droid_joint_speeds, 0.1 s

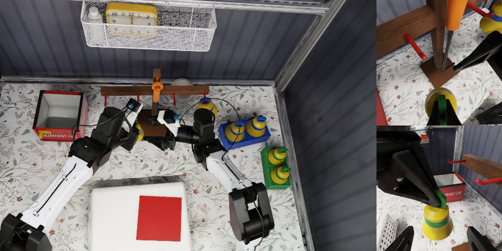R joints 16 114 76 20 -58 -14, 454 -23 211, 24 96 -16, 97 -25 -3, 69. L joints -30 107 97 -31 2 5, 457 31 229, 62 -42 -66, -57 -82 -1, 8. Camera 2 -2 1205, 42 -13 -90, -6 -99 12

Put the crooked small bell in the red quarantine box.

[-0.20, -0.16, -0.12, -0.19, -0.21, -0.16, 0.25, 0.35, -0.27, -0.24, -0.08, 0.25, 0.23, 1.00]
